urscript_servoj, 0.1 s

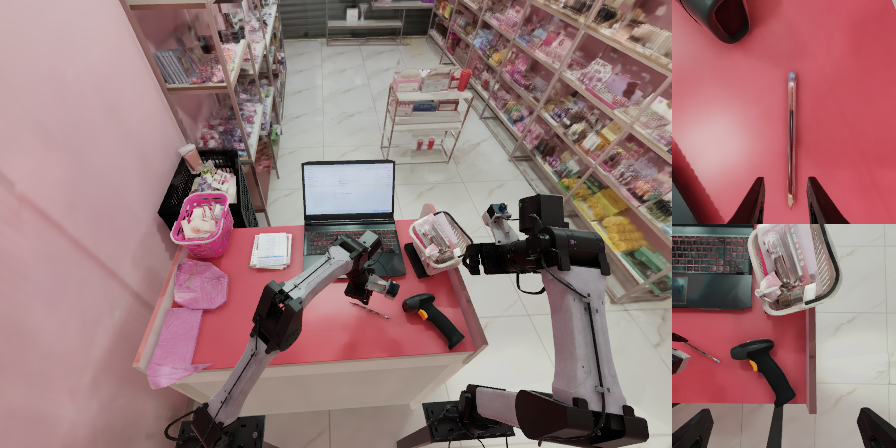R joints -12 76 98 -84 -7 -11, 274 -347 326, 48 2 -87, 1 -100 -2, 95. L joints -45 146 136 -74 18 71, 324 -92 67, -15 -29 -95, -89 46 0, 30. Camera -81 24 901, 65 -4 -76, -6 -100 -1
servoj([-0.2051, 1.3261, 1.7133, -1.4650, -0.1173, -0.1843]) # right
rq_move(0) # right
servoj([-0.7877, 2.5418, 2.3748, -1.2943, 0.3164, 1.2381]) # left
rq_move(175) # left

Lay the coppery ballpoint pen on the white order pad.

servoj([-0.7889, 2.5582, 2.3816, -1.3102, 0.3301, 1.2443]) # left
rq_move(172) # left
